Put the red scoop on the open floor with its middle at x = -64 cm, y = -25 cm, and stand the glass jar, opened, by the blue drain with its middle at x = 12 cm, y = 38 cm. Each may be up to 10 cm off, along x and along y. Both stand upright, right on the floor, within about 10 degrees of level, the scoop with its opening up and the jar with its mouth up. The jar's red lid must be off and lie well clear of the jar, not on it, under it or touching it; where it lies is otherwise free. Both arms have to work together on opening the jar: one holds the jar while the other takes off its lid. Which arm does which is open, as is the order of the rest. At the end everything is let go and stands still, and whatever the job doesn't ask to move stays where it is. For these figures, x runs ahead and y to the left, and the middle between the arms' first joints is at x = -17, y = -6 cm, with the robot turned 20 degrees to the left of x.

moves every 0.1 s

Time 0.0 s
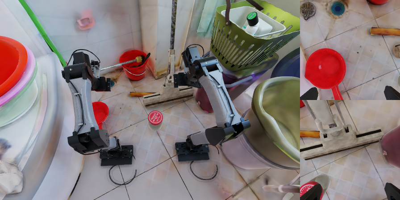C557 R546638372498590544600501504092 L433639365497590544600501506092

L498505496499499500500
L497510493498498499500
L494521485497496499478
L490526478497493499478
L490522479499494500488
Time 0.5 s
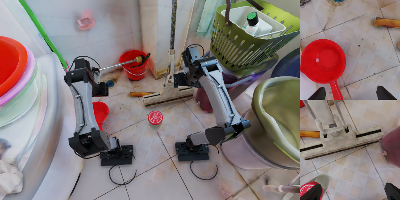C557 R546638372498590544600501504092 L432648360497593536599499510071

L490521480499493500500
L489523482499493500500
L488529478497493500500
L490521484499495501500
L490520484499495501500
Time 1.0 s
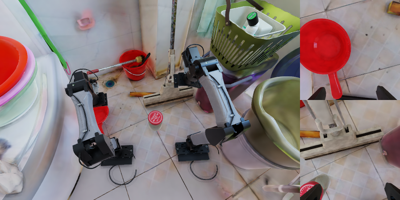C557 R546638372498590544600501504092 L428659351496595530598497520070

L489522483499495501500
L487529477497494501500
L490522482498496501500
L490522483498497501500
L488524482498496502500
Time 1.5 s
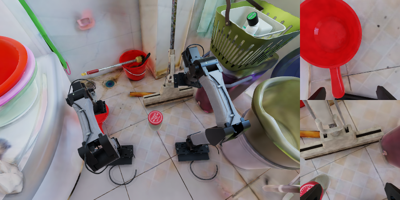C557 R546638372498590544600501504092 L424670343496597524595497530070

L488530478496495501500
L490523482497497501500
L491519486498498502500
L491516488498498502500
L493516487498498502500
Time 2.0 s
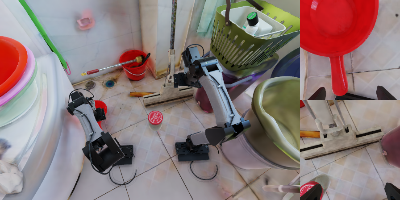C557 R546638372498590544600501504092 L421681336496598519593497537070

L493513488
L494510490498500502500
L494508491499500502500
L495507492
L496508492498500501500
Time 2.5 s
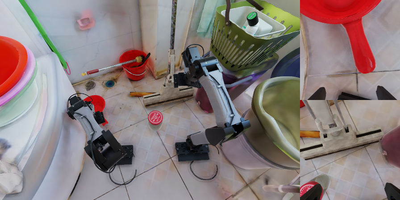C557 R546638372498590544600501504092 L419685333496598517592497540070

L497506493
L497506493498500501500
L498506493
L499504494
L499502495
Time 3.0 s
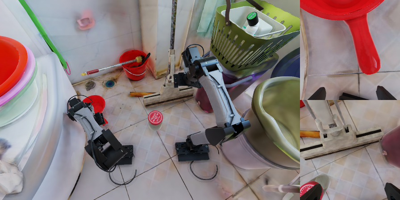C557 R546638372498590544600501504092 L419687332495599516591498541070

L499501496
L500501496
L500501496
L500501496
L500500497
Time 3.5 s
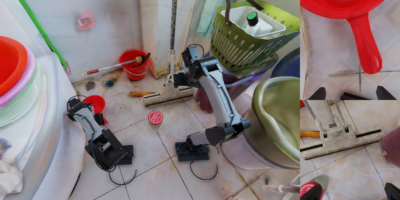C557 R546638372498590544600501504092 L418687331495599515591498540070

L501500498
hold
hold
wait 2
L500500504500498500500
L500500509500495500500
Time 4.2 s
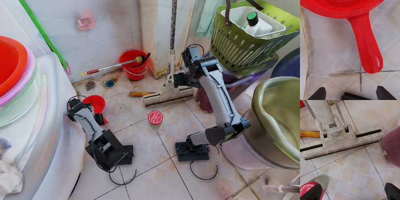C557 R546638372498590544600501504092 L418687331494599515591499541070

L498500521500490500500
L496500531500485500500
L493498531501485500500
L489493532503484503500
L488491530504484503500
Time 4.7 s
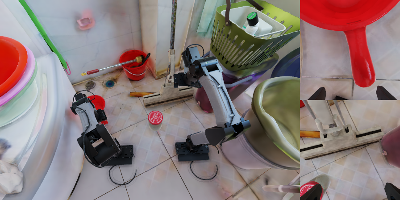C557 R546638372498590544600501504092 L419689338495599511586499550070

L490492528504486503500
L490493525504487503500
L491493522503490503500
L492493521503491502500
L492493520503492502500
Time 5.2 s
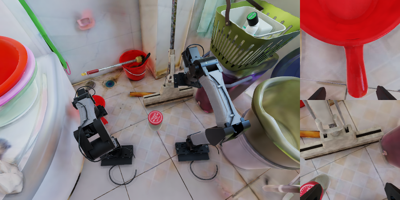C557 R546638372498590544600501504092 L418689343493599510580500559070

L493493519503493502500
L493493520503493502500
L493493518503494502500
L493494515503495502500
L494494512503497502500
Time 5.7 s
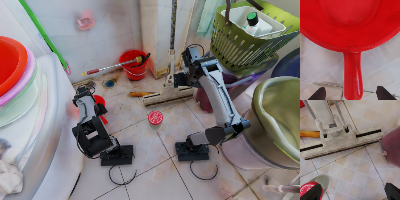C557 R546638372498590544600501504092 L418689346492599510577500564070

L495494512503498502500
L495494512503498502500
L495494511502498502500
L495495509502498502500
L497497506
